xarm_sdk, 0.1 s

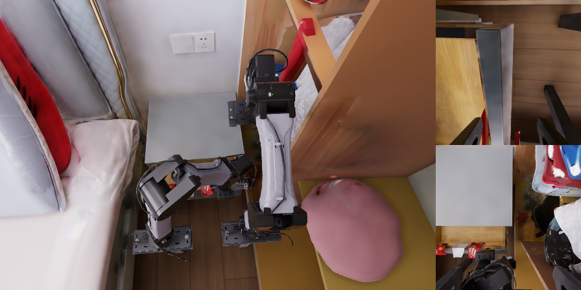R 280 -164 334, 45 1 -89, 1 -100 -1, 92. L 175 -75 -22, 9 4 -100, -100 -1 -9, 56. Camera -111 -44 903, 47 -2 -88, -8 -100 -2
right.set_servo_cartesian([280.1, -163.7, 334.0, -179.6, -26.9, 0.4])
right.set_gripper_position(850)
left.set_servo_cartesian([175.0, -74.9, -21.7, -174.6, 1.9, -89.0])
left.set_gripper_position(521)

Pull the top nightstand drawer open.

left.set_servo_cartesian([168.5, -84.1, -43.7, -176.0, 0.6, -90.6])
